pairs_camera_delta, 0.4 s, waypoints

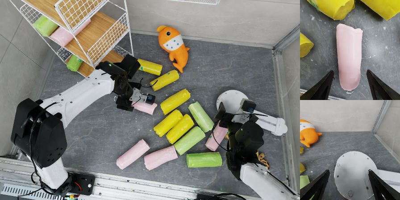R 339 30 663, 22 -72 65, 97 22 -9, 88. L -68 8 711, 25 39 89, -30 90 -31, 72. Camera 723, 0 -32 -95

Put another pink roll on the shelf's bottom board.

R: position x=+0 y=+0 z=+0 | L: position x=+0 y=+4 z=+21 rotation rx=+0.7 ry=+0.5 rz=-0.1 grip=-5
